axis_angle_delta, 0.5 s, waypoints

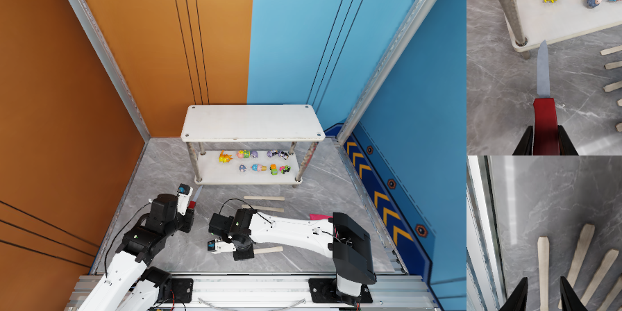R 119 30 59, -1 -2 -100, 100 10 -1, 34. L 232 226 139, 66 -22 -72, -32 -95 0, 25. Camera -53 58 797, 64 0 -77, 0 -100 -1

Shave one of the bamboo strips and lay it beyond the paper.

right position: -0.3 -0.1 -5.9; rotation: 0.64 0.06 0.76 0.7; gripper: 3.4
left rotation: 0.74 0.23 -0.63 0.1; gripper: 0.0
